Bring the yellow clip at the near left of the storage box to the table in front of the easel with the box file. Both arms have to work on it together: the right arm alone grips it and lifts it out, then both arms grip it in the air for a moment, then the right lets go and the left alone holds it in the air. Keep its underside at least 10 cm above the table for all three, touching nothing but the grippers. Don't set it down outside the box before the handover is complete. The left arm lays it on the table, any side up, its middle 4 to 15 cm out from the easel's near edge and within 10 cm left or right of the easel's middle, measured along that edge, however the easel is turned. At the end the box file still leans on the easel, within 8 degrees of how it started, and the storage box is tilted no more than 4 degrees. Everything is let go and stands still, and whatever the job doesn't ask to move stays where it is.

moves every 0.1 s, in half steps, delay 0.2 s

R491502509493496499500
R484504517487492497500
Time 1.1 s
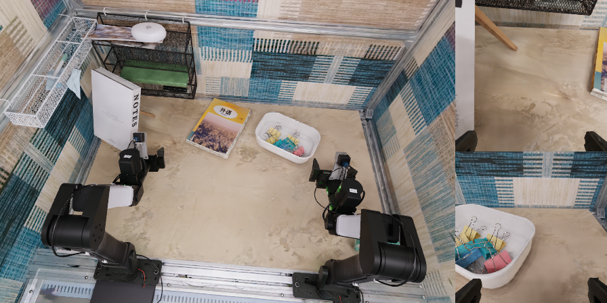C558 R590700363507521598600500493089 L431709380503543590600497498089

R468502534477486494490
R452494548471478492490
R442494553465474488488
R442508549456472488493
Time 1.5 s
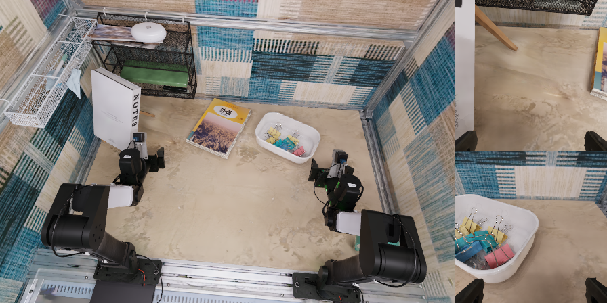C558 R588702366504529596600499496082 L431709380503543590600497498089

R438524542450472489489
R438532537447472488492
R436544534443470488492
R437546531443470488500
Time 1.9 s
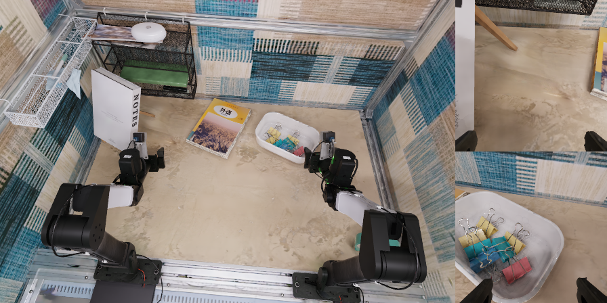C558 R580698376494543590599494509068 L431709380503543590600497498089

R438542528443470488500
R437536527445470489500
R438534524445470489500
R437534522445470489500
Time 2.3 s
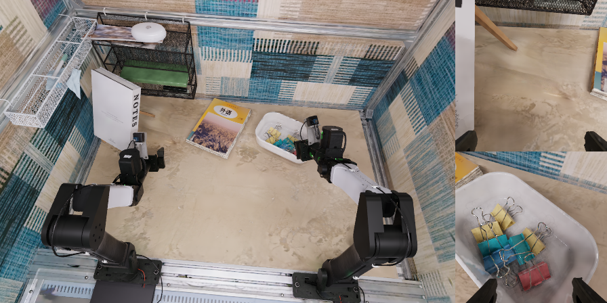C558 R571701386486563576597492524062 L431709380503543590600497498089

R438534519445470489500
R442532513446470491500
R455530495456476493500
R464526486459480494500
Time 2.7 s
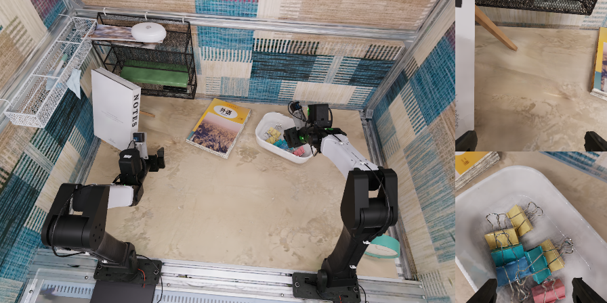C558 R562703395481579559593494537062 L431709380503543590600497498089

R469524482462482494500
R468518494467482496500
R469518491471482496500
R472518485474484497500
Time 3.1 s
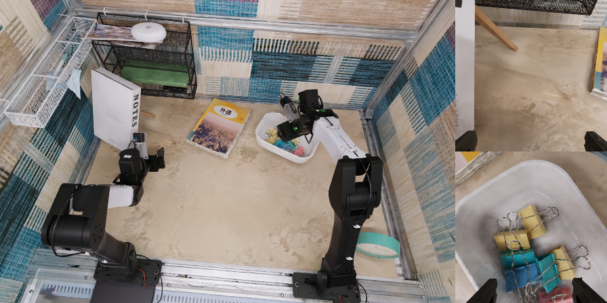C558 R558705399480587544589497545062 L431709380503543590600497498089

R474516484477486498500
R476512487479488499500
R475512490479488499500
R473512491479488499500
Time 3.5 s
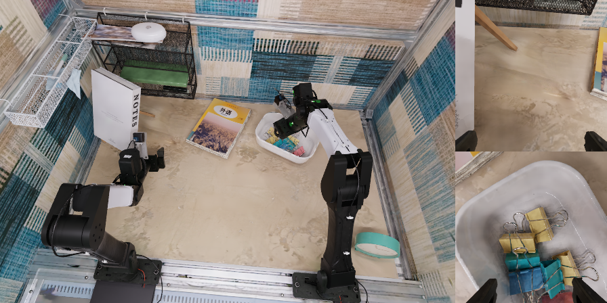C558 R555706400480591536587499550062 L431709380503543590600497498089

R478512486482490500500
R483512479485492501500
R488512475487494502500
R488508481490494503500
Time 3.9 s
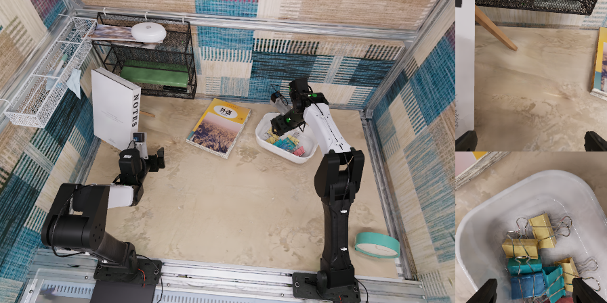C558 R553707402480593531585501552062 L431709380503543590600497498089

R488506486492494502500
R488506486492494502500
R488506490495494503500
R490506494
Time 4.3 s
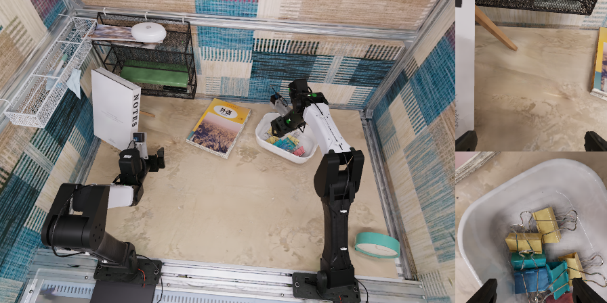C558 R553707401480594528585502553062 L431709380503543590600497498089

R495504498
hold
hold
hold
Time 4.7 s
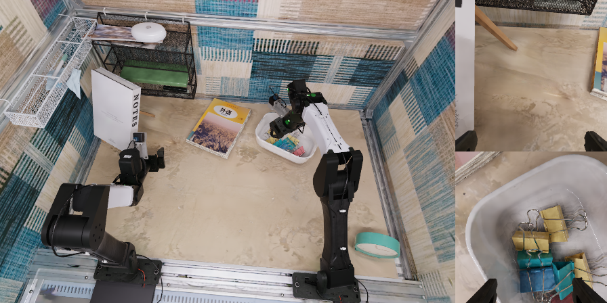C558 R552708399479594525584504555062 L431709380503543590600497498089

R501496502
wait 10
R496518504495502494500
R489540510490504489500
R487564511488506488500
R488584499483506488500
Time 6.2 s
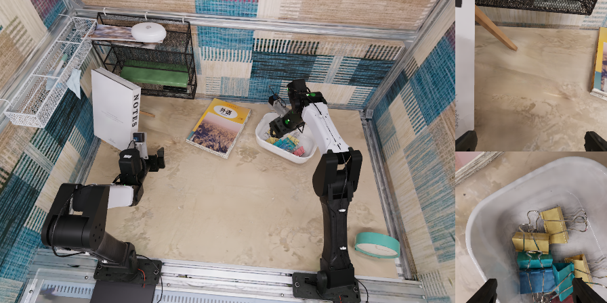C558 R551708401479594526583504555062 L431709380503543590600497498089

R498582492481506489500
R504562498488506490500
R505540502494506492500
R504532500495506494500
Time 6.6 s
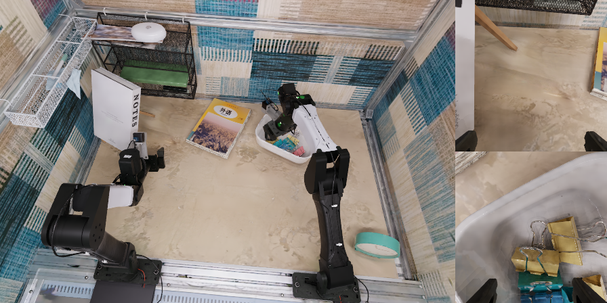C558 R548718402482596521583504555062 L431709380503543590600497498089

R501530502497506495500
R501534502496504496500
R501536502496504496500
R503540501496504496500
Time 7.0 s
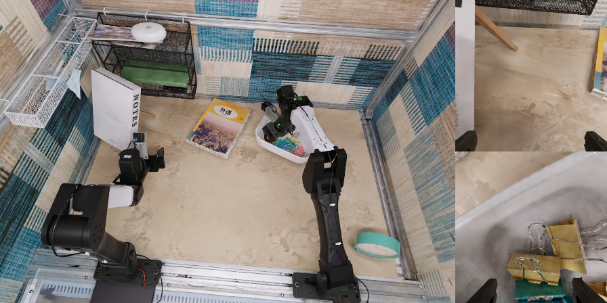C558 R548721403483597520584503554062 L431709380503543590600497498089

R501538502497504495500
R501532502498504496500
R502532499496504496500
R504532494494504496500
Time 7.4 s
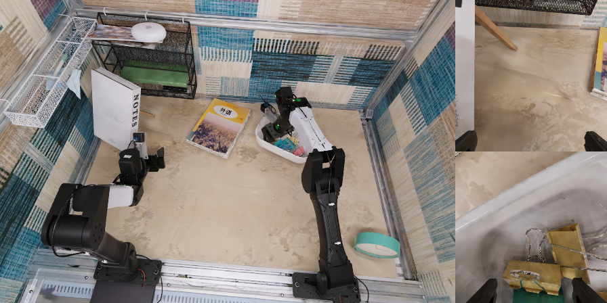C558 R548723404483596520584503554062 L431709380503543590600497498089

R505530493494504496500
R505524493496504496500
R505524493494504496500
R505524493494504496500
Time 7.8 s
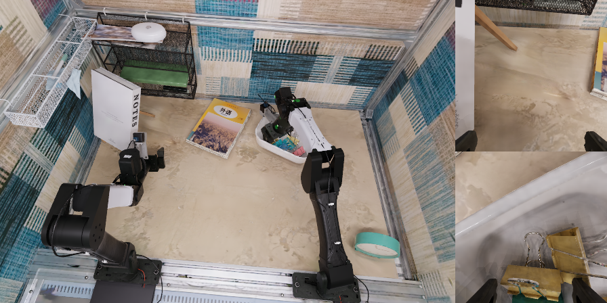C558 R547724404483596521584503554062 L431709380503543590600497498089

R505522491494504496500
R503520492494502496500
R503518492494500496500
R500514491
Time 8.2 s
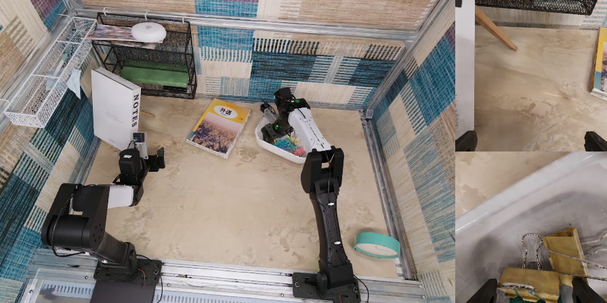C558 R548725404485597521585502553062 L431709380503543590600497498089

R500514491
R500514491
R499512494
R499512494
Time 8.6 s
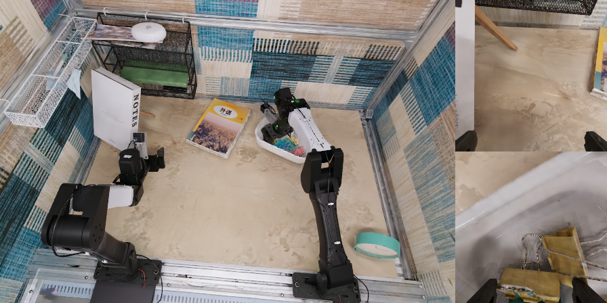C558 R548725404485597521585502552062 L431709380503543590600497498089

R499512494497500499494
R499512494497500499494
R499510494
R502508495
R502508495
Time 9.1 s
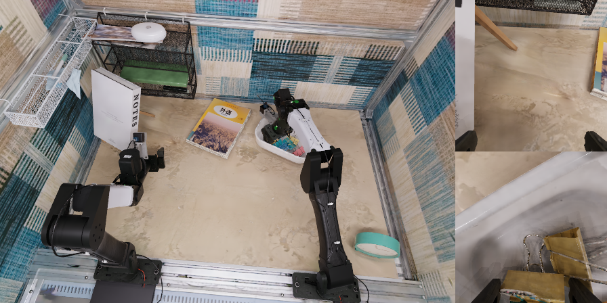C558 R547726404485597520585502553056 L431709380503543590600497498089

R502506495
R502506495
R502506495
R503506496
R502506495
R503506496
R503506496497500499484
R503506496497500499484
R503504496500500500488
R504504498500500500488
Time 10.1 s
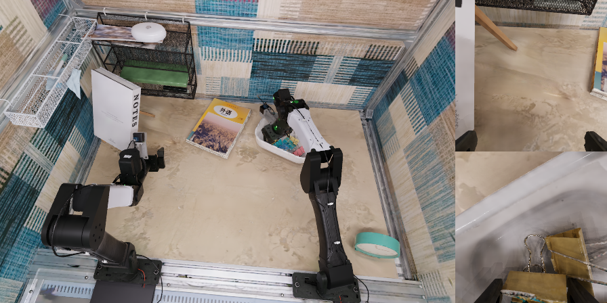C558 R547726404485597520585502553053 L431709380503543590600497498089

R503504496499500498489
R503504496
R503504496
R503504496
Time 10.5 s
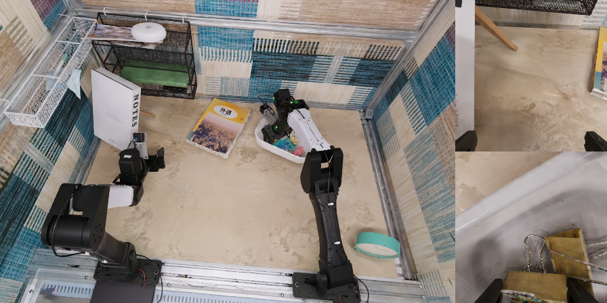C558 R547726404485597520585502553053 L431709380503543590600497498089

R503504496
R504504498
R504504498
R503504496
R504504498
R499494503503500501490 L511494495495506498494
R495482509507500501490 L522488489488510495494
R488458517516498505490 L542472481480520487484
R483434524524496508490 L561454479476528483487
R481404525529488513490 L571456472471534481481
R479376526533482517490 L575472463463536480488
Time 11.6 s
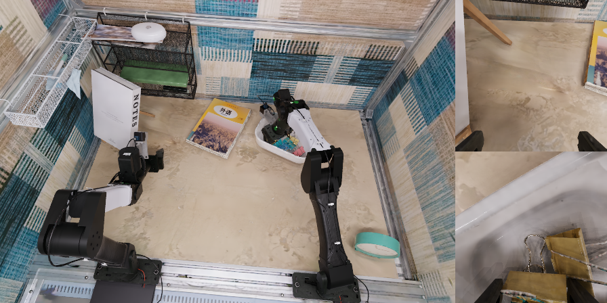C558 R547726404485597521585502552053 L433707378508548587600495493075

R479364526534478519490 L562494458463530483493
R468344511537472526490 L565496455460530482488
R473350513537478524490 L548498463471522486488
R465342502540474527490 L553484463471524486493
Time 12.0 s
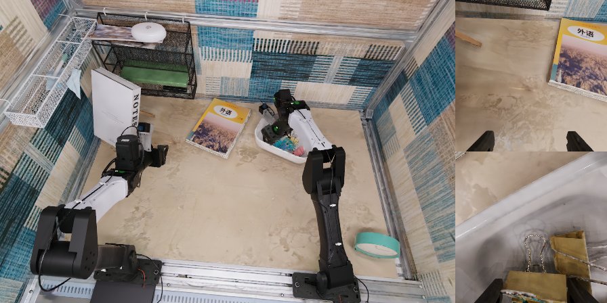C558 R546724403481596522582503557053 L442700376525557579597486480057

R473358518540480523490 L539484470480518487500
R475370517537482522490 L535480476484516490500
R461374506538480523490 L539478476483518488490
R446378482540476527490 L548470474479522486490
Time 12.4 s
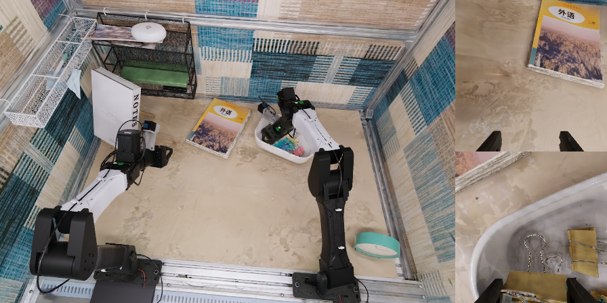C558 R543716399472593524577506564053 L447699373535565568594478474048

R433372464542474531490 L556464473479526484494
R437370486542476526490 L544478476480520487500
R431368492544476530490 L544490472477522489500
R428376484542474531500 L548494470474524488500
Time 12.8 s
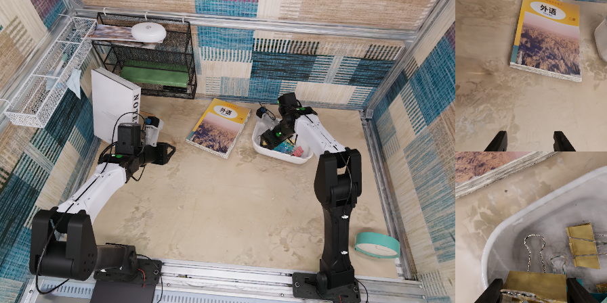C558 R539714392465590525572508569048 L453694371544567561590470468039

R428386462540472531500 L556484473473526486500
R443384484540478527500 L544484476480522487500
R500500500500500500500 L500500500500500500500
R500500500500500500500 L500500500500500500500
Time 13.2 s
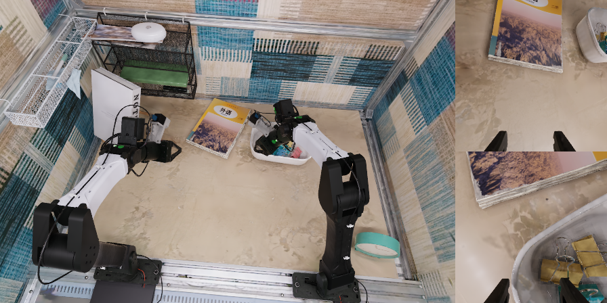C558 R531711383456586525564511576041 L459692369552570549585462464038

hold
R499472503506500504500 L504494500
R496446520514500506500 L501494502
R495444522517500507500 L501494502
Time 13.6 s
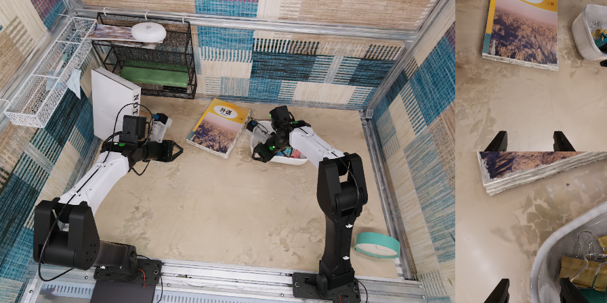C558 R530717379457588519563514576041 L459692369553570548585461463038

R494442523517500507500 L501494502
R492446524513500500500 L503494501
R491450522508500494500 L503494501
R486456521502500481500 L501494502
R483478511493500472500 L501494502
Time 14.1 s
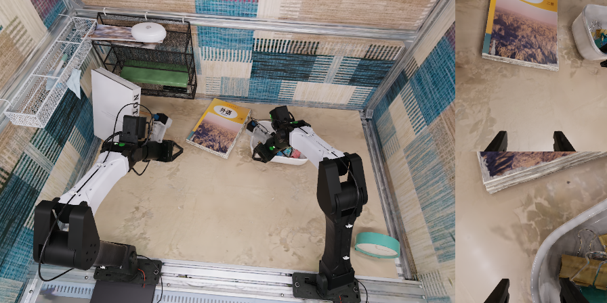C558 R530716380458589519563513576041 L459692369553570548585461463038

R491500500488500475500 L501494502
R501518488479502470500
R506518486477504467500
R505508493484504472500
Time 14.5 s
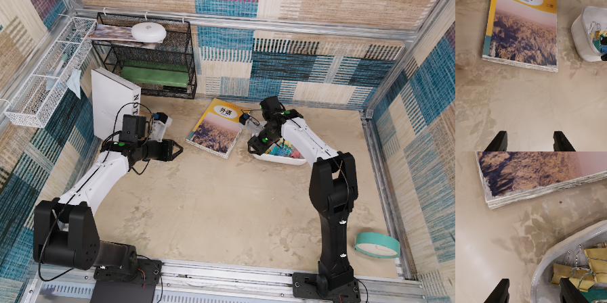C558 R527712383467593518563507578041 L459691369553570548585462463038

R501504488485504474505
R504502485483504475505
R505500493488504481500
R508500489492504488500
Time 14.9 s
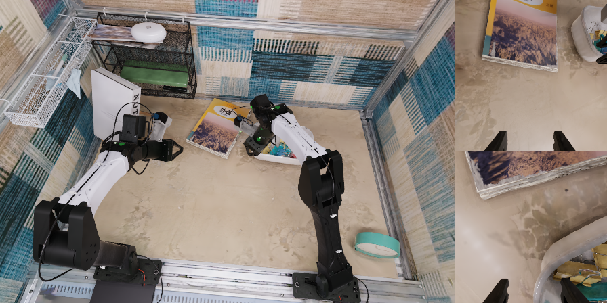C558 R526714383480597511564504577044 L459691369553570548585462463038

R511498486495502494500
R507496492
R504496496
R503494496
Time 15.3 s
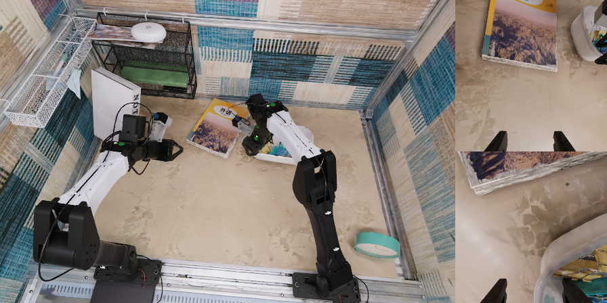C558 R526715382486599508565503576046 L459691369553570548585461463038

R503494496
R502494499
R500494500
R501492502
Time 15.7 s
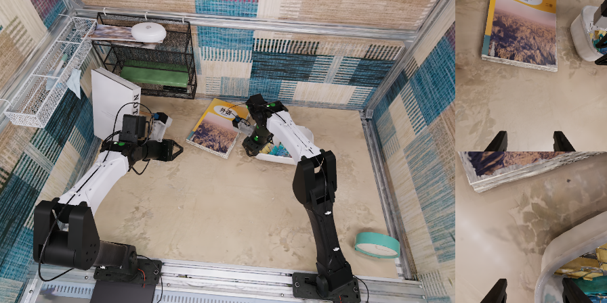C558 R526715382486599507565503576046 L459691369553570548584461463038

R499492503
R499492503
R499492503
R499492503
R499492503
R499492503
R499492503
R499492503
R499492503
R499492503
R499492503
R499492503
R499494503
R499494503
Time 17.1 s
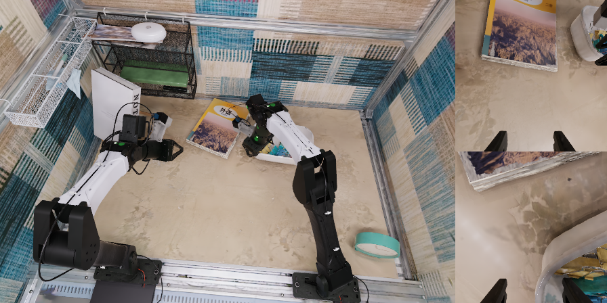C558 R527715382487599507565503576046 L459691369553570548584461463038

R501496502
hold
hold
hold
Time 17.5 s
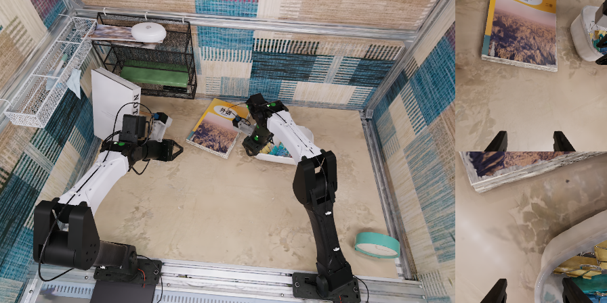C558 R526714382486599508565503576046 L459691369553570548584461463038

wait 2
R501510497497500499500
R501516493495500498500
R503530487492500497500
R505542482489502496500
R505552479489502496500
R505554479489502496500
R503542487492500497500
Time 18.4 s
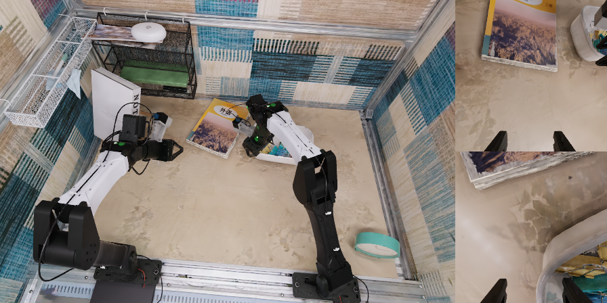C558 R527716380487599506565504576046 L459691369553570548584461463038

R499532498
R498532501
R500538500
R501540497
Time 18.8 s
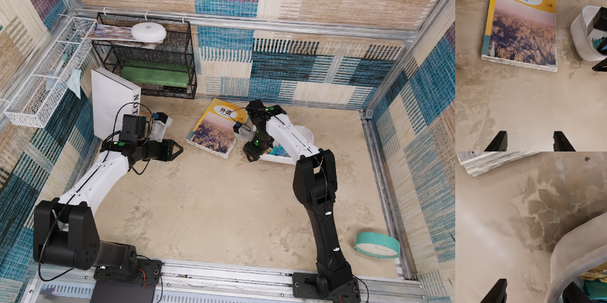C558 R528720379488599503566506575046 L459691369553570548584461463038

R503544496494500496500
R503546496494500496500
R503546496494500496500
R504546494494500496500
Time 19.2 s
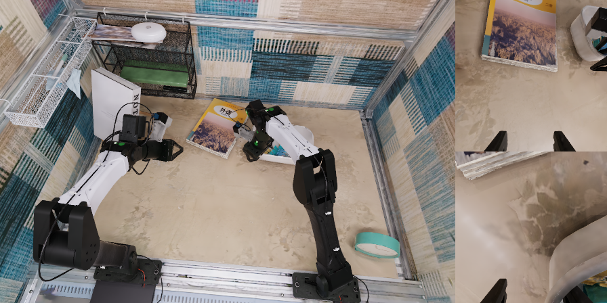C558 R527721379488599503566505575046 L459691369553570548584461463038

R504546494491500495500
R505544491491500495500
R505542493491500495500
R504542494493500495500
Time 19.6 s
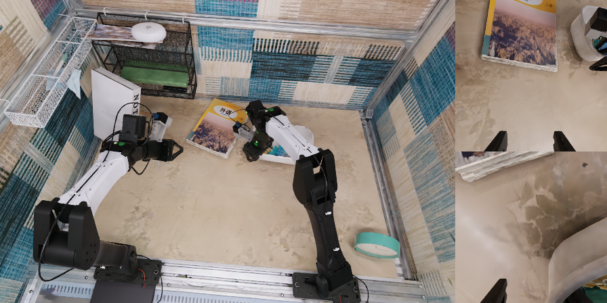C558 R527721379488599504566505575046 L459691369553570548584461463038

R505540493491500495500
R504536494494500496500
R502522495
R501506497
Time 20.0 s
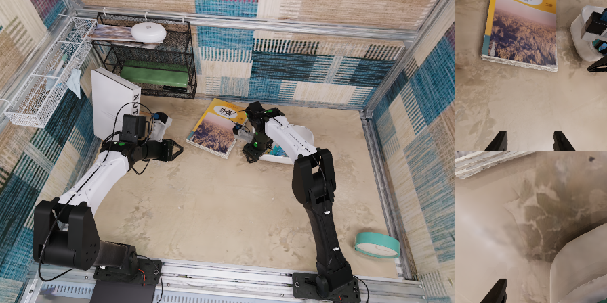C558 R528724379489599502566506575046 L459691369553570548584461463038

hold
hold
hold
hold
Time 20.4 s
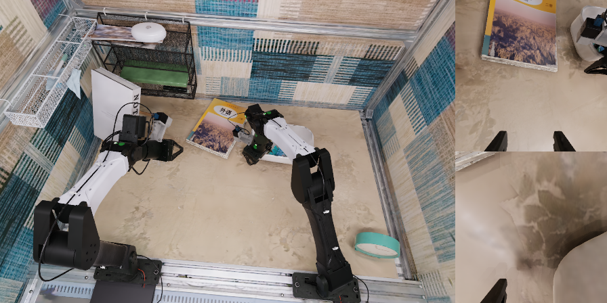C558 R528726379490599501566506575046 L459691369553570548584461463038

hold
R504498503503500496500
R506498508506500495500
R508500512510500493500
R509498513512500492500
R507494514513500491500
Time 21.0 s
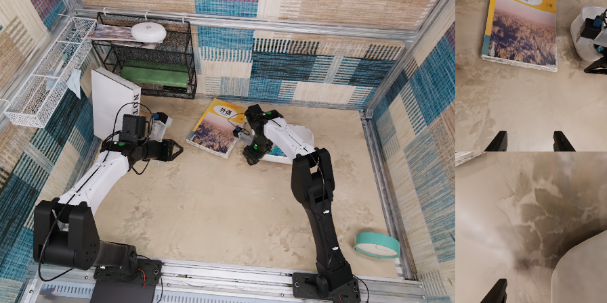C558 R529727379492600502566504575046 L459691369553570548584461463038

R505486520518500491500
R502482521518498491500
R502480521520498490500
R501480520517498494500
